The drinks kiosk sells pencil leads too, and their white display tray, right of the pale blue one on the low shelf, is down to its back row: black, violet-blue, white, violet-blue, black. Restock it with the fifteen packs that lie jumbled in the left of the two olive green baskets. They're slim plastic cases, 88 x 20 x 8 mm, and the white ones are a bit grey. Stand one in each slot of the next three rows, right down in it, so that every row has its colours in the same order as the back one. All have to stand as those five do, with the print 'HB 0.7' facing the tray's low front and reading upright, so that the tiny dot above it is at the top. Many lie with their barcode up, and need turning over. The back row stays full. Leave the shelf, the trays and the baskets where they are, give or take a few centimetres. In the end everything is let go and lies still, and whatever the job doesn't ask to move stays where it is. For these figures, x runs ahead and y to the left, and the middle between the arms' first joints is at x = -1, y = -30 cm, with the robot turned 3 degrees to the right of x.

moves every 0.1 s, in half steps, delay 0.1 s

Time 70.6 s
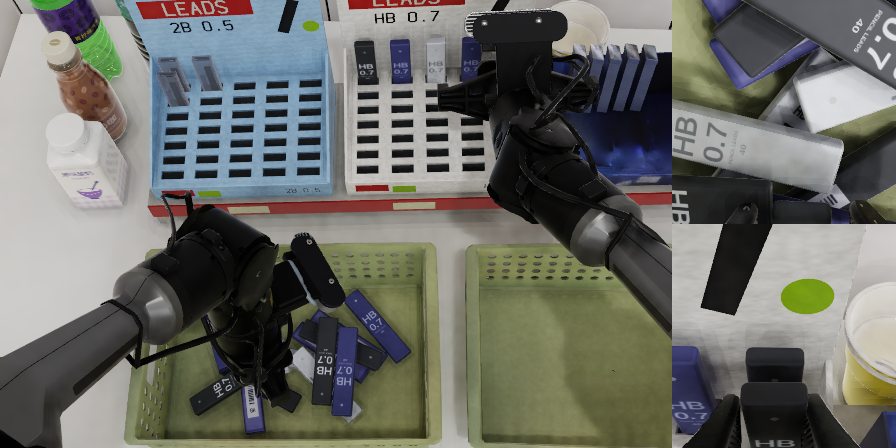C563 R526685383503554584600499498019 L461712315494600493545496411030

R500482502
R500490502
R500498502
R500502502
R500508502
R500514500
R500518500
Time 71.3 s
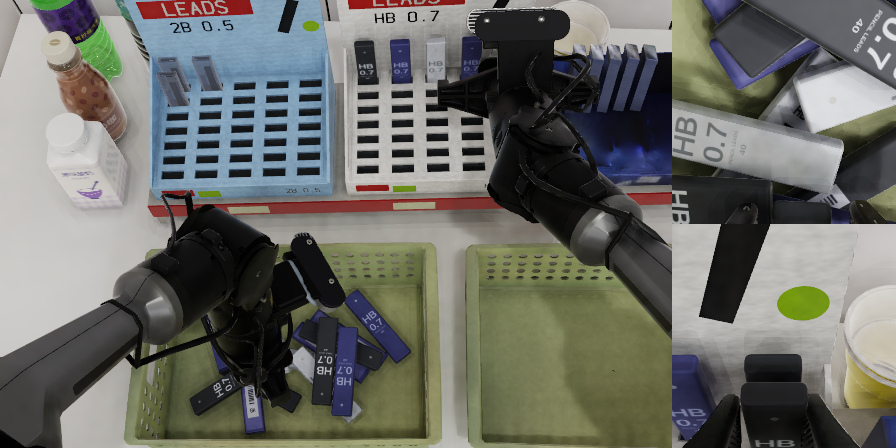C563 R527685383503553585600500496019 L461712315494600493545496411030

R498518500
R498518500
R498516500
R496514500
R496514502
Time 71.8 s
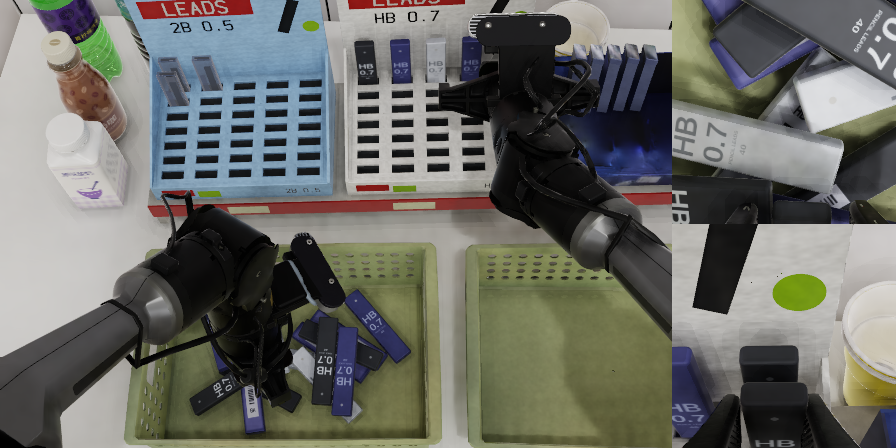C563 R527686383503552585600501496019 L461712315494600493545496411030

R496512500
R498510500
R498504500
hold
hold
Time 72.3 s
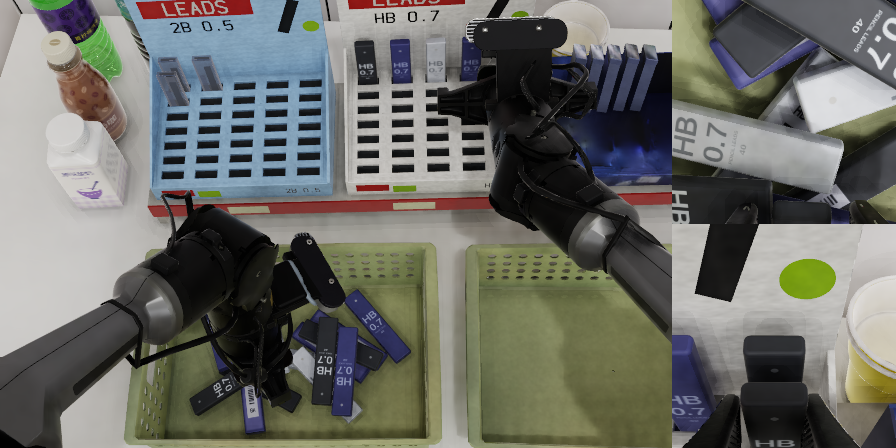C563 R526687383503553585600500497019 L461712315494600493545496411030

hold
hold
R500500500500500500514 L500500500498500500482
R500500500500500500506 L500500500498500500482
L500498500500500500491
L500498502500500500493
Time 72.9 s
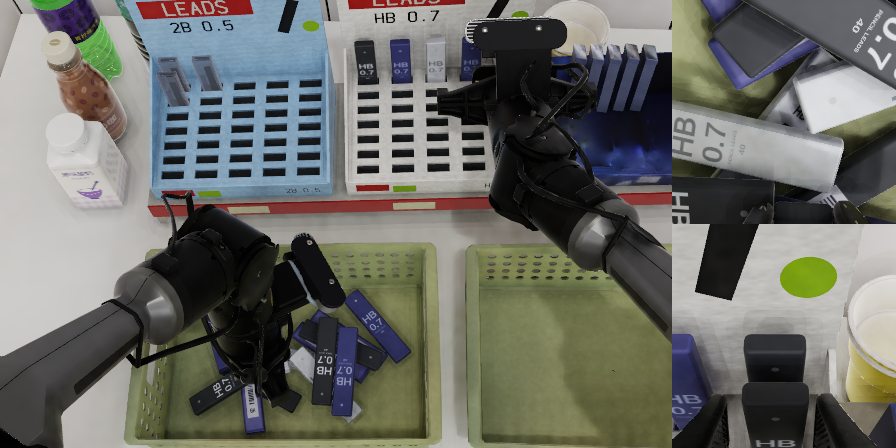C563 R526688383503553585600499497026 L461713315493600493545496411019

L500498502500500500493
L500498502500500500493
hold
R499492490
R498482480
R496466462 L500482502502500498490
R497448450 L500468502504500498490
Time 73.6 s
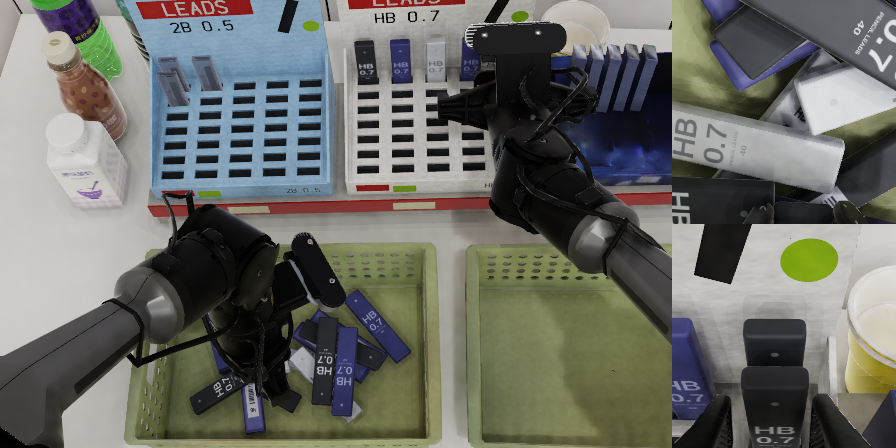C563 R526688382503554584600499498025 L461713315493600493545496411019

R496442440500502504500 L500440502511500493490
R497446436499506508500 L500418500519500488490
R501462448497506508500 L500426500517500488490
R497478454494510517500 L500440502517488488490
R492490459490512523500 L500452504515474486490
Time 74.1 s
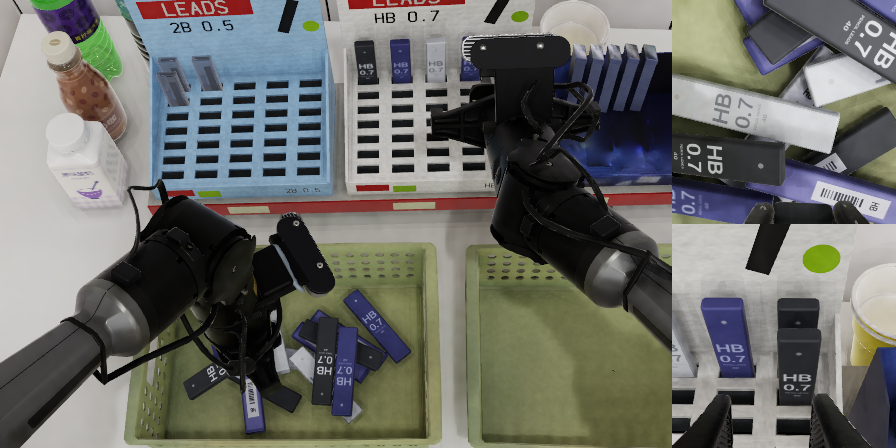C563 R524679372500553584600502499025 L462702316499600501546502411019

R486496459487514530500 L501460506512460485490
R484498461487514532500 L501468508510452485490
R482500464485512532500 L501474508508450483490
R480502464485512532500 L503476508508448483490
R480502466485512532500 L503478510508448483490
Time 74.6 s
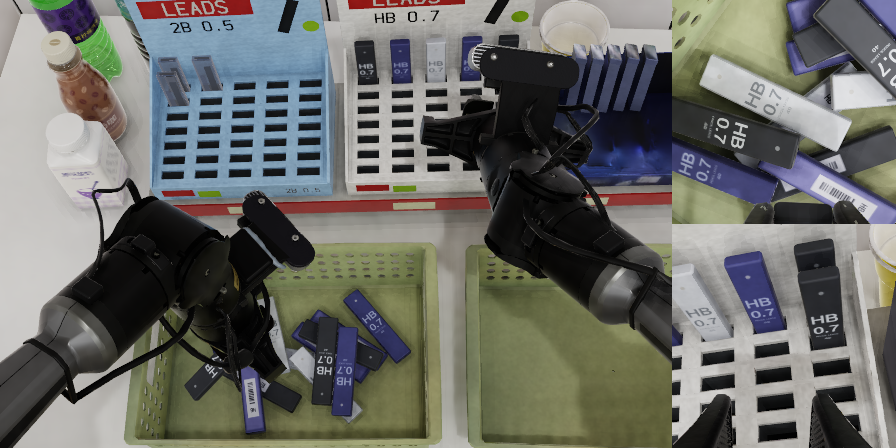C563 R520680365495560580597520491025 L461695317504600509567504425019

R478502466485514532500 L503480510506448481490
R476500466485514532500 L503482510506448481490
R474498467485512532500 L501482510504450481490
R474498467483512532500 L501484510504450481490
R475498469483512530500 L501484510504450481490
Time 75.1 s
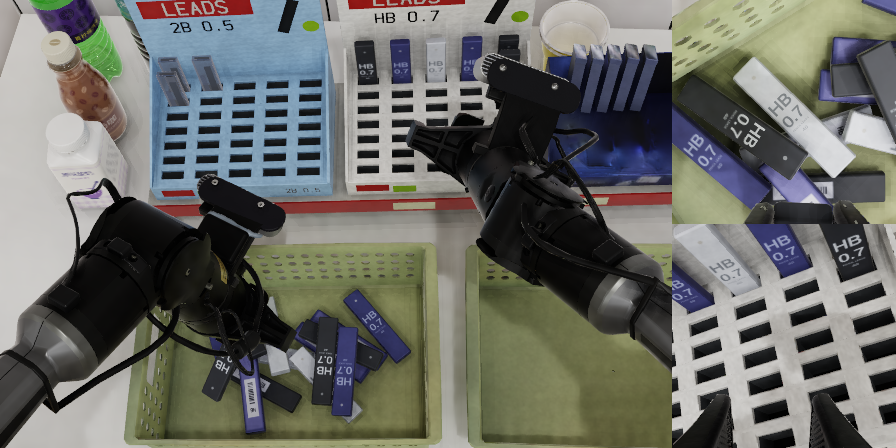C563 R515681360488566575590539480025 L461692319509599515588499452019

R473498469483512530500 L503484510504448479490
R471494469485512532500 L501484510504448479490
R468490467485512532500 L501484510502448480490
R468488467485512532500 L501484510502450480490
R466488467483510532500 L501484510502450480504
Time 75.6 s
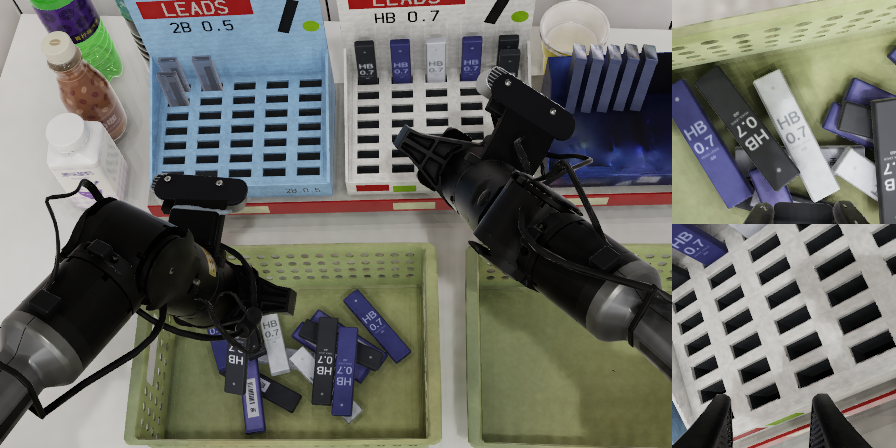C563 R510683354481570568579553468025 L461690322513597520598490484019

R466488467483510532500 L501482512504450479490
R466486467483510532500 L501482512504450477493
R464484468483510532500 L499482512502450478493
R464482468483510532500 L499482510502450478493
R462480468483510532500 L499482510502450478490
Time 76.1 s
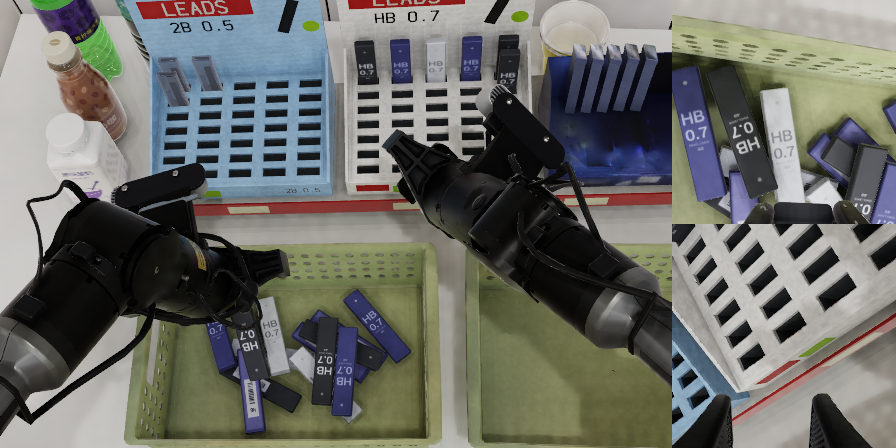C563 R503683349471574561565562456025 L461687324516596525596480517019

R462478468483510532500 L499480512501450476490
R462476468483510532500 L499480512501450476504
R463474470483510532500 L499480512501452476500
R463472470483510532500 L501480510501452476490
R461470470483510532500 L499480512501452476490
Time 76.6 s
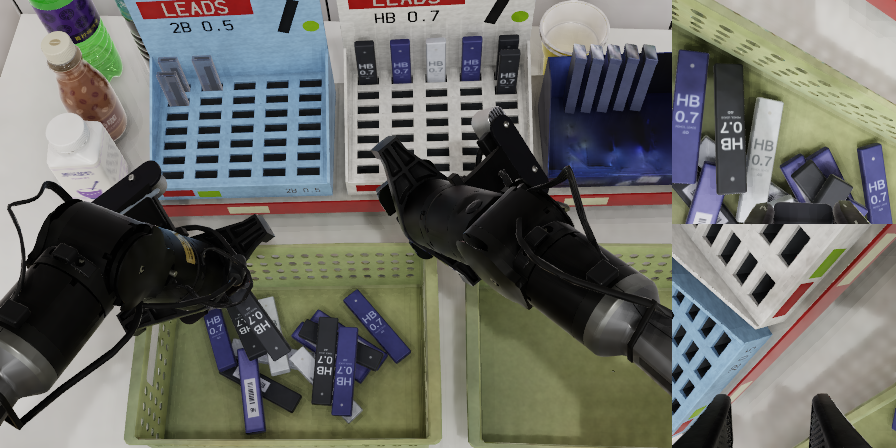C563 R497683343462575555549566444025 L460684326518594530582469547019

R460470468483510532500 L499478512501452474490
R460468468483510532500 L497478512499452474504
R462466468481510532500 L499478510501452474500
R462464468481510532500 L499476512501452474490
R463464470481510532500 L499474512501452472490
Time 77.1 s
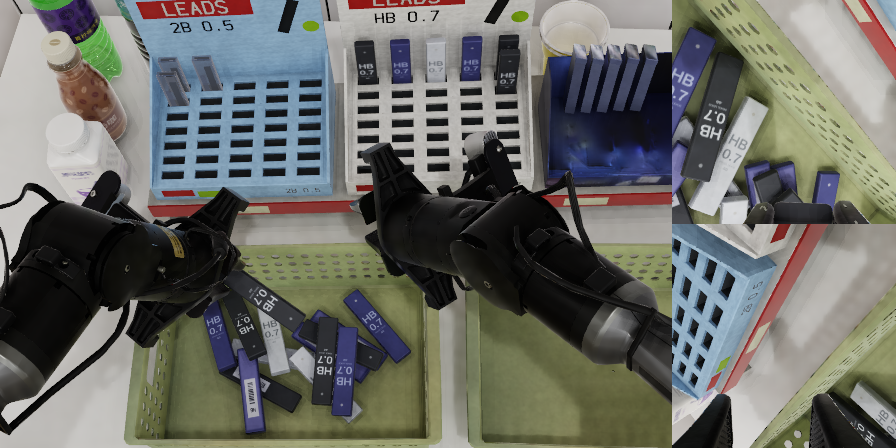C563 R491680338453574548532566432025 L459682328521592534558460571019

R462462468481510532500 L497476512501452472504
R462462468481508532500 L497476512501454472500
R463460472483508530500 L497476512501456474490
R467462475485508528500 L497478510501462476490
R472464479488506523500 L499480508502468480504
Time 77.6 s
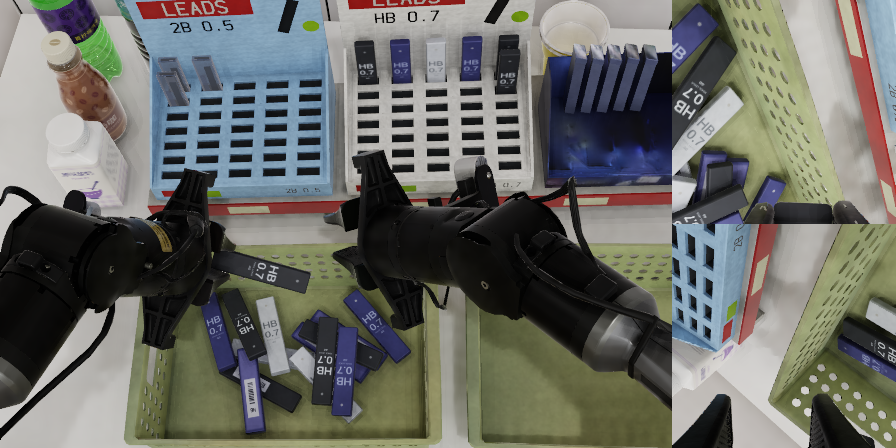C563 R484677332443571542516560422025 L458679329523589539527455585019

R480468484492504519500 L501482506503478486500
R482470486494504517500 L501484506503482486490
R485470488494504515500 L501484506503482486490
R482470486494504515500 L499482508504482485504
R482470486492504517500 L501480508504480485500
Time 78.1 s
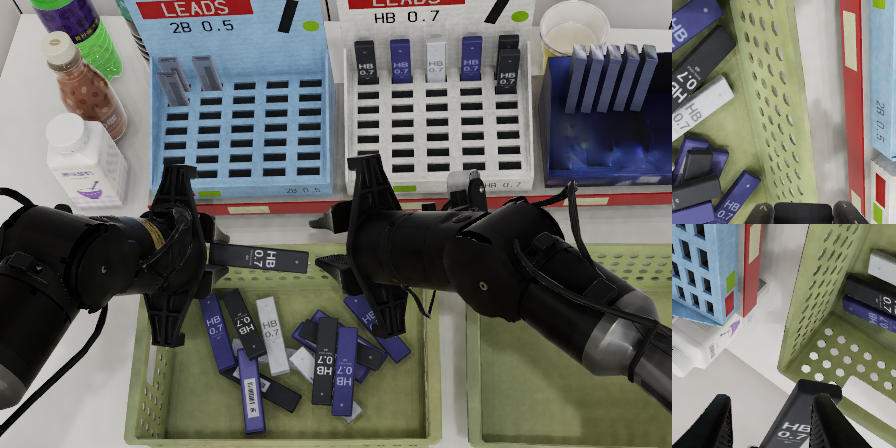C563 R481675330439568540509556417025 L458678330523588541511455589019

R482468484492504517500 L501482508504480485490
R487470487495502513500 L501484506503486490490
R491474491499500510500 L500486504505492491504
R493476495501500508500 L500488504506496495500
R496478496501500506500 L500488504506498495490
